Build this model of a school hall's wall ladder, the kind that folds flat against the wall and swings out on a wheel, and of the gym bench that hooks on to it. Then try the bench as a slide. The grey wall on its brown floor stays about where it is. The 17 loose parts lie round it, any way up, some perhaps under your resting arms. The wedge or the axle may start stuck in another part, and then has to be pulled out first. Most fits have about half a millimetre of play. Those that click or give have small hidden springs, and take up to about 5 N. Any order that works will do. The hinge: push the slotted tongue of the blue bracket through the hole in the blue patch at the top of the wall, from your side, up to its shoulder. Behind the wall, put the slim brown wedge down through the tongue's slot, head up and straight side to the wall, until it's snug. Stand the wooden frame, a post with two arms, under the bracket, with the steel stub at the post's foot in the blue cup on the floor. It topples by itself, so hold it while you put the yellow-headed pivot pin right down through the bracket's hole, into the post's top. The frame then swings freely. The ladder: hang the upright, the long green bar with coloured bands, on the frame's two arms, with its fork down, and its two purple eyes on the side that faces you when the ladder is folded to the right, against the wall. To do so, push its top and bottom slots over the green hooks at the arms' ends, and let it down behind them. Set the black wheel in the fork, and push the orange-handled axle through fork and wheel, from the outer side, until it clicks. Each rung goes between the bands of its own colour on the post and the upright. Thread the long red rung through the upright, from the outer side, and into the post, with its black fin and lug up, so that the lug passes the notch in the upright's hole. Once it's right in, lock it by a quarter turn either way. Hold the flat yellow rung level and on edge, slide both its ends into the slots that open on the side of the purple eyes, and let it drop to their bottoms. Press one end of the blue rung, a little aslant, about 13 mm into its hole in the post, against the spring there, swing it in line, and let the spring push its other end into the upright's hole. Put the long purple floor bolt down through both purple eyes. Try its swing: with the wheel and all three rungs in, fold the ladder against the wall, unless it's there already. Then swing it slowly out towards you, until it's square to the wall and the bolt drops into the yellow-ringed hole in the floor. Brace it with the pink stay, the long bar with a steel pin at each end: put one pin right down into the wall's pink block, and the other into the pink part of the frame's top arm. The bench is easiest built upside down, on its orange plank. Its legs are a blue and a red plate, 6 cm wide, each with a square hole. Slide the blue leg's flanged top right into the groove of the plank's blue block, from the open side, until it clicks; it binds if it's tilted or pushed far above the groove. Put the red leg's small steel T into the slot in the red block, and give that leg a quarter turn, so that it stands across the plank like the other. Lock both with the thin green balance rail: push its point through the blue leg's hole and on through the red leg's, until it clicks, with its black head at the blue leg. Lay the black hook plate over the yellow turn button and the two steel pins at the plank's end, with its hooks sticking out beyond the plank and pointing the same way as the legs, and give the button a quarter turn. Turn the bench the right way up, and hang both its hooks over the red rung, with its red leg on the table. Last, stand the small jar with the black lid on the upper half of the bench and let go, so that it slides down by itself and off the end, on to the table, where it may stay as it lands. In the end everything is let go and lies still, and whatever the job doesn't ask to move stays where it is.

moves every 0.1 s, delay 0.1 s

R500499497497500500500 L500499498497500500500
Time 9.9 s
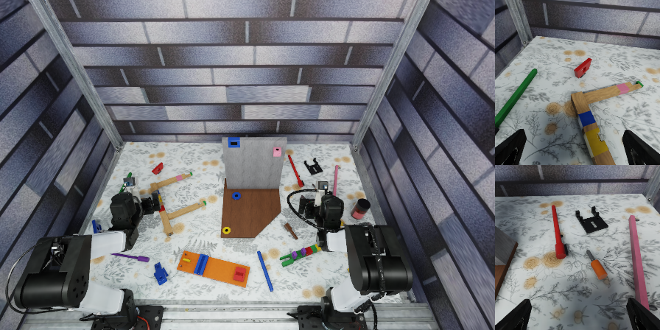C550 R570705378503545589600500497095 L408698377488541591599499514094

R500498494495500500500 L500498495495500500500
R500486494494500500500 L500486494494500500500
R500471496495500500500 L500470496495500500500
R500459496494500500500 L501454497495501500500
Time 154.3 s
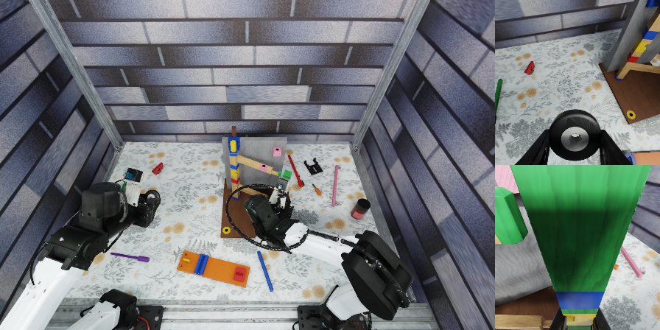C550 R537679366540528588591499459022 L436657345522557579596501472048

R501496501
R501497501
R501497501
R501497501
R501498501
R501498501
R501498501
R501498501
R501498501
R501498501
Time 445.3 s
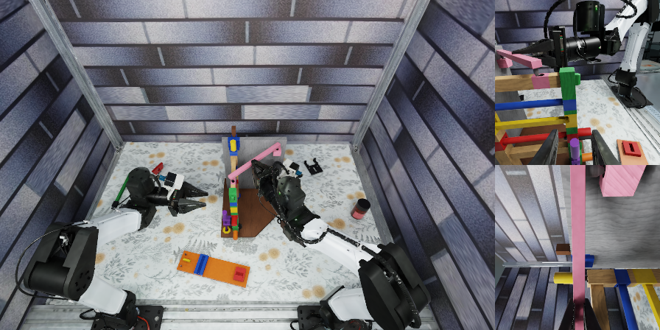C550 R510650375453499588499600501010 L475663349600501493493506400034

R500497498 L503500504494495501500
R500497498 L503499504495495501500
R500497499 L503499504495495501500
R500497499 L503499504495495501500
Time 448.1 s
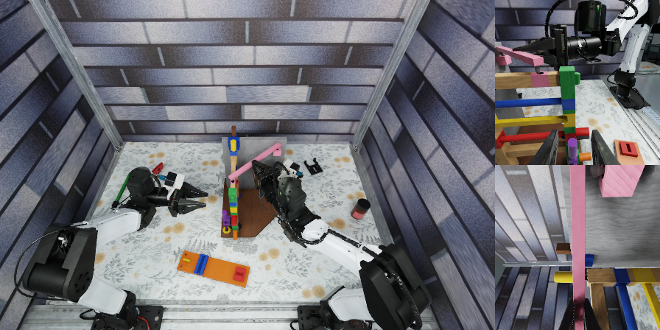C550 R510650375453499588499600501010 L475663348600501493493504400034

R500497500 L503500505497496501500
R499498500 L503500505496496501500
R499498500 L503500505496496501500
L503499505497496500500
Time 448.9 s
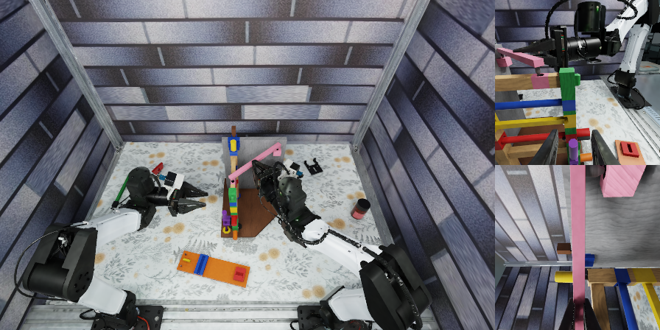C550 R510650375453499588499600501010 L475663348600501493493504400034

L503500504496496501500
L503499505497496500500
L503498505498496500500
L503498505498496500500
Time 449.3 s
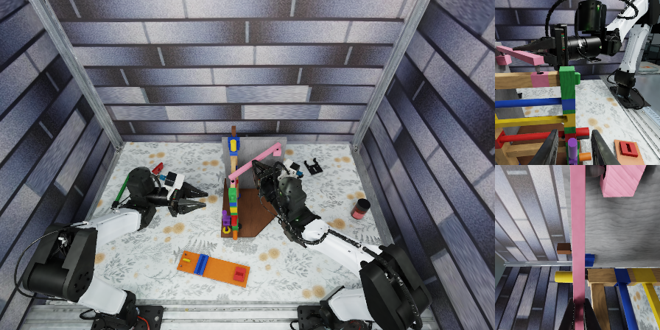C550 R510650375453499588499600501010 L475663348600501493493504400034

L503500505497496501500
L503500505496496501500
L503500505496496501500
L503499505497495500500
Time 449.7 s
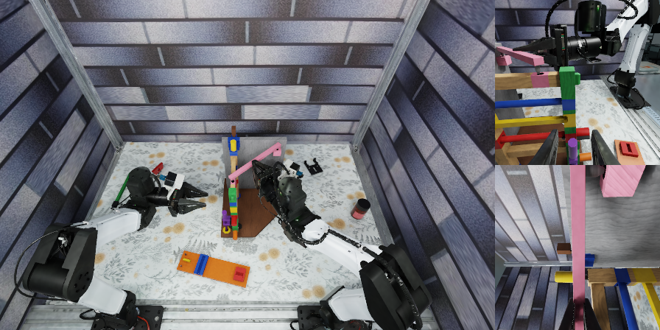C550 R510650375453499588499600501010 L475663348600501493493503400034

L503498505498495500500
L503499505498496500500
L503500504497496501500
L503501504496496501500
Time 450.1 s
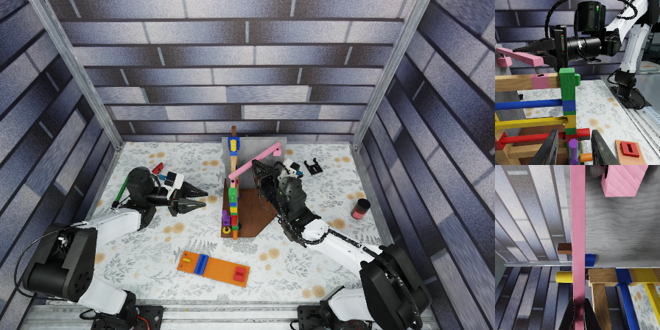C550 R510649375453498588499600501010 L475663348600501493493504400034

L503501505496496501500
L503499505497496500500
L503499505498496500500
L503499505498496500500
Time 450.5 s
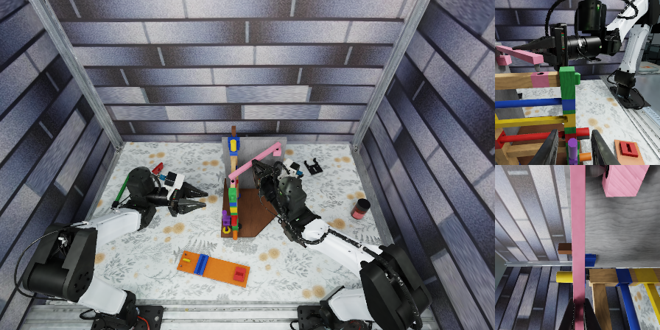C550 R510649375453498588499600501010 L475663348600501493493504400034

L503500505497496501500
L503501505496496501500
L503501505496495501500
L503499505497495500500
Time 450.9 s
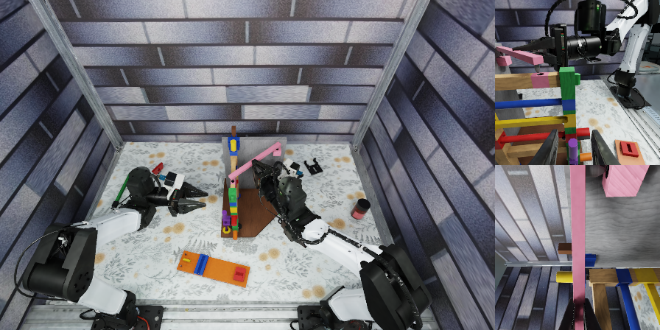C550 R510649375453498588499600501010 L475663348600501493493503400034

L503499505497496500500
L503499504497496500500
L503501504496496501500
L503501504496496501500
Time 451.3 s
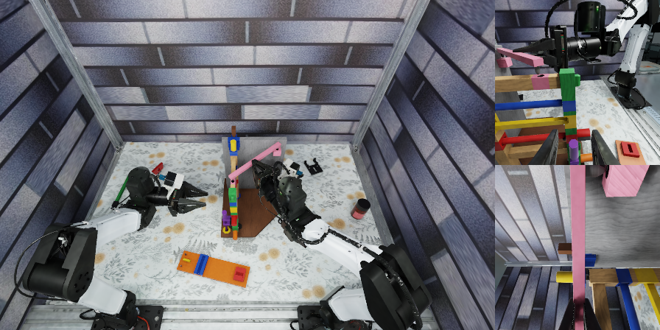C550 R510649375453498588499600501010 L475662348600501493493505400034

L503501504496496501500
L503500504497496501500
L503500505497496500500
L503499505498496500500
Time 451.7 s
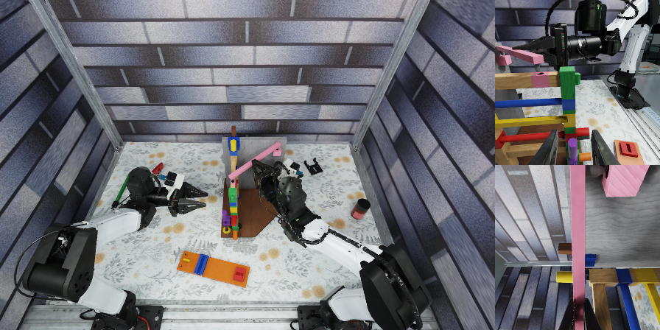C550 R510649375453498588499600501010 L475663348600501493493503400034

L503499505498496500500
L503500505497496501500
L503501505496496501500
L503501505496496501500
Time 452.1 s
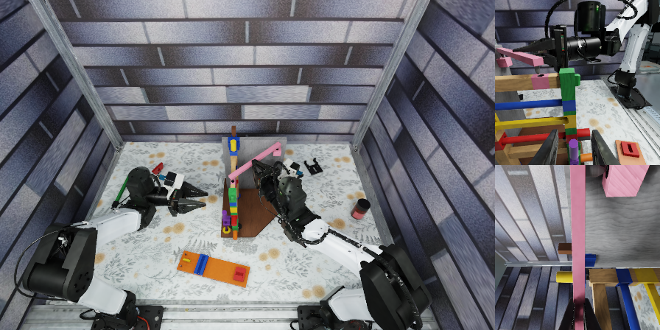C550 R510649375453498588499600501010 L475663348600501493493504400034

L503500505497496500500
L503499505497495500500
L503499505497495500500
L503501505496496501500
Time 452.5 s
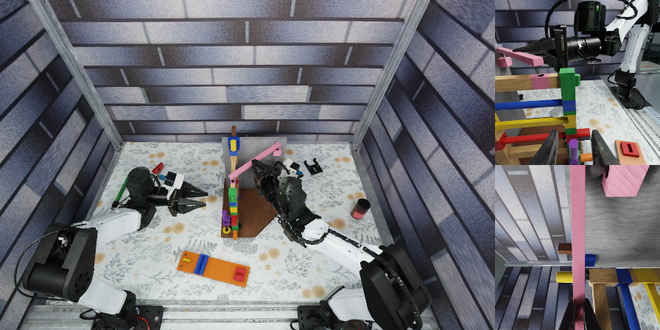C550 R510649375453498588499600501010 L475662348600501493493505400034

L503502504496496501500
L503502504496496501500
L503500505497496501500
L503500504497496500500
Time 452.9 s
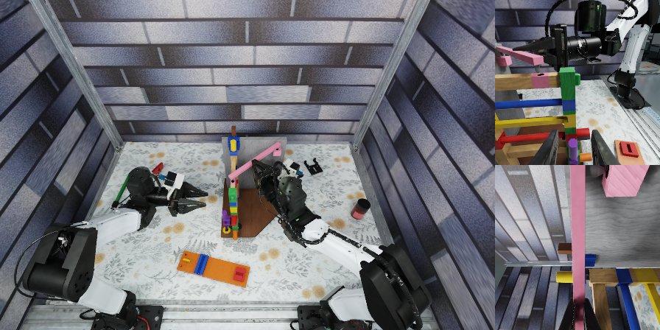C550 R510649375453498588499600501010 L475663348600501493493503400034

L503500505497496500500
L503499505497496500500
L503501505496496501500
L503502505496496501500
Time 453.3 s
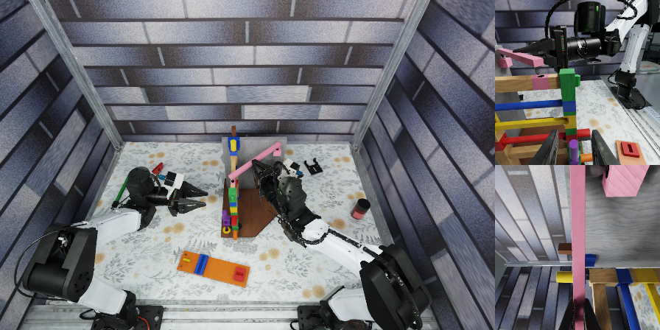C550 R510649375453498588499600501010 L475662348600501493493505400034

L503502505496496501500
L503501505497496501500
L503500505497496501500
L503500505497495500500
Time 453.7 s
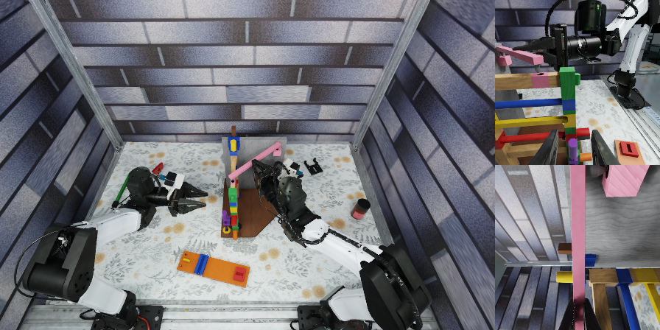C550 R510649375453498588499600501010 L475663348600501493493503400034

L503499505497495500500
L503499505498496500500
L503501504497496501500
L503501504496496501500
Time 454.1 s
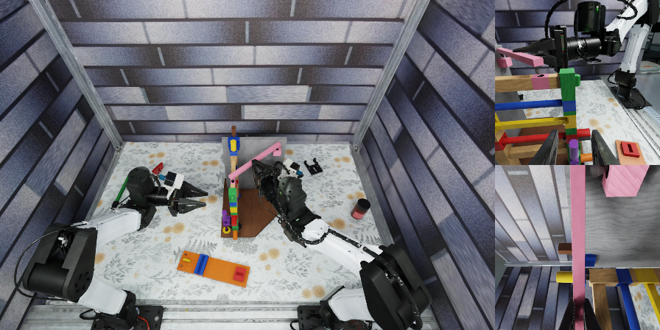C550 R510649375453498588499600501010 L475662348600501493493505400034

L503501504496496501500
L503500504497496500500
L503499505497496500500
L503499505497496500500
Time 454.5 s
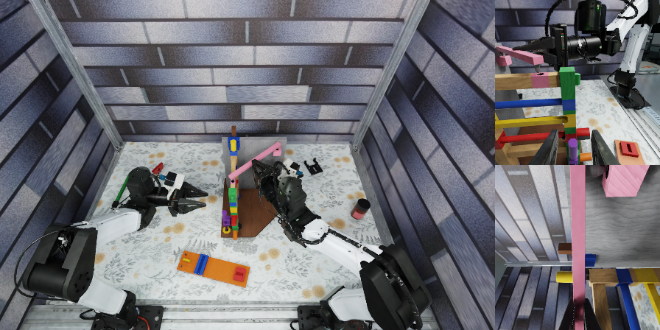C550 R510649375453498588499600501010 L475663348600501493493504400034

L503501505496496501500
L503501505496496501500
L503502505496496501500
L503500505497496501500
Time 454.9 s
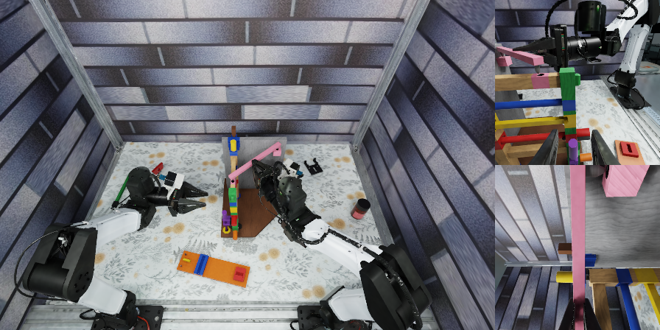C550 R510649375453498588499600501010 L475663348600501493493503400034

L503500505497496500500
L503499505497496500500
L503499505498495500500
L503501505497495501500
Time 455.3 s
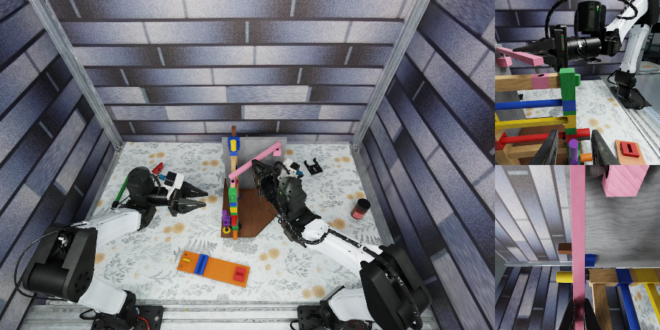C550 R510649375453498588499600501010 L475662348600501493493505400034

L503502505496496501500
L503502504496496501500
L503500504496496501500
L503500505497496500500
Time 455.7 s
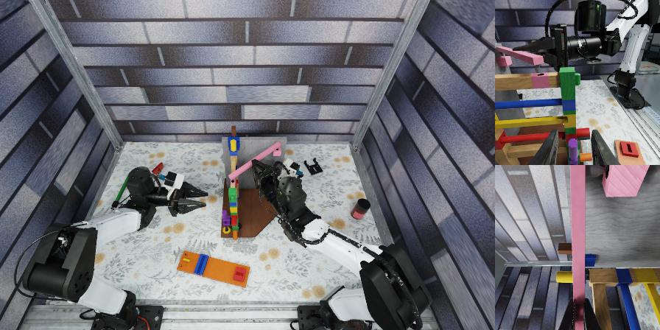C550 R510649375453498588499600501010 L475663348600501493493503400034

L503500505497496500500
L503499505498496500500
L503501505496496501500
L503502505496496501500
